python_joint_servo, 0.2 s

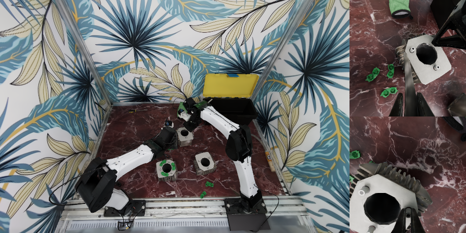R joints 31 129 119 -68 -2 -10, 413 -42 108, 14 15 -98, 66 -75 -1, 7. L joints -41 84 51 -11 -10 -29, 324 60 137, 63 -34 -70, -23 -94 26, 17. Camera -102 69 880, 62 -2 -78, -2 -100 1
right.servo_j([0.548, 2.252, 2.085, -1.184, -0.031, -0.174])
right.gripper.move(0.007)
left.servo_j([-0.709, 1.470, 0.898, -0.189, -0.166, -0.513])
left.gripper.move(0.017)

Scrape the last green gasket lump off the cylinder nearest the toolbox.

right.servo_j([0.545, 2.256, 2.082, -1.181, -0.025, -0.178])
right.gripper.move(0.000)
left.servo_j([-0.702, 1.469, 0.891, -0.164, -0.171, -0.517])
left.gripper.move(0.000)
